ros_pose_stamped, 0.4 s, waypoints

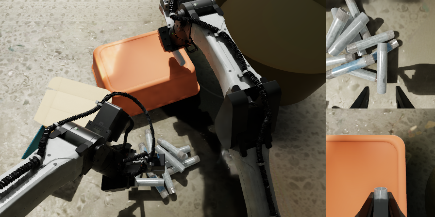R 573 -33 150, 50 20 -84, 37 -93 0, 20. L 185 66 82, -2 -40 -92, -100 -1 2, 39. Camera 0 4 720, 51 -2 -86, -1 -100 1
right_pose: {position: {x: 0.5727, y: -0.0334, z: 0.1504}, orientation: {x: -0.942, y: -0.183, z: -0.275, w: 0.053}}
right_gripper: {position: 0.0201}
left_pose: {position: {x: 0.1847, y: 0.0658, z: 0.0819}, orientation: {x: 0.696, y: -0.688, z: 0.137, w: 0.150}}
left_gripper: {position: 0.0386}

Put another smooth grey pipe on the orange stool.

right_pose: {position: {x: 0.5735, y: -0.0326, z: 0.1553}, orientation: {x: -0.942, y: -0.178, z: -0.280, w: 0.052}}
right_gripper: {position: 0.0000}
left_pose: {position: {x: 0.1881, y: 0.0628, z: 0.0803}, orientation: {x: 0.691, y: -0.692, z: 0.145, w: 0.152}}
